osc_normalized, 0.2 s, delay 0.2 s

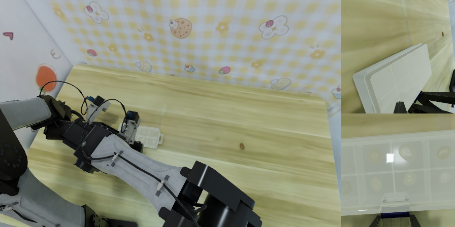R 234 179 28, 31 -6 -95, -13 -99 2, 28. L 273 234 40, 17 -83 -53, -26 -56 79, 0. Camera 101 11 615, 41 10 -91, 11 -99 -6

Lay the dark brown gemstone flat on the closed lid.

[0.004, -0.041, 0.101, -0.012, 0.012, 0.002, 0.37, 0.002, -0.004, 0.010, 0.000, 0.000, 0.000, 1.00]
